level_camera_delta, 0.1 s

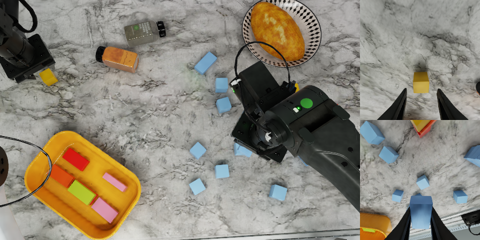R 149 627 118, -3 100 6, 86 6 -51, 29. L -342 697 309, 1 100 6, 85 -4 52, 49. Camera 749, 0 97 25, 100 0 0

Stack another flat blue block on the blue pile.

R531489498504468496471 L500500500500500500499
